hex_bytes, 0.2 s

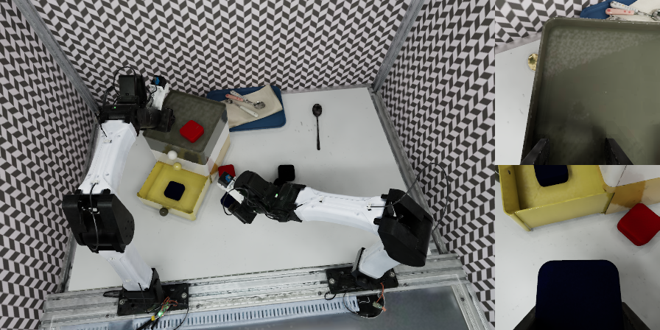R -45 829 345, -53 78 34, 53 -1 85, 57. L -264 720 578, 16 78 60, 96 1 -26, 43. Camera 942, -1 87 49, 100 2 0

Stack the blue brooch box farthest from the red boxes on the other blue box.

92F7828CD8677F978FD428077FE7FE7FD814811886
